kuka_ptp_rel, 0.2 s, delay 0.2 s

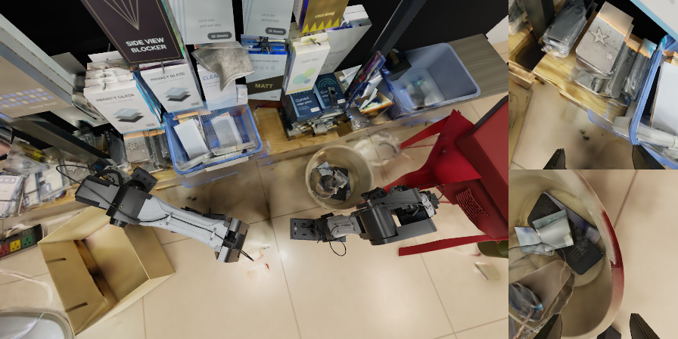R joints -72 92 45 -47 -18 -17, 120 -426 159, 27 17 -95, -77 -55 -32, 56. L joints 74 44 58 -73 24 14, 112 376 373, 52 35 -78, 74 -64 21, 56. Camera -39 9 1031, 29 2 -96, 5 -100 0

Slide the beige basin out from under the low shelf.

R: PTP_REL {A1 -0.65, A2 0.84, A3 -0.06, A4 0.41, A5 0.05, A6 -0.10}
R: GRIP(55.2)
L: PTP_REL {A1 0.85, A2 0.03, A3 -0.15, A4 -0.29, A5 0.02, A6 0.27}
L: GRIP(55.8)
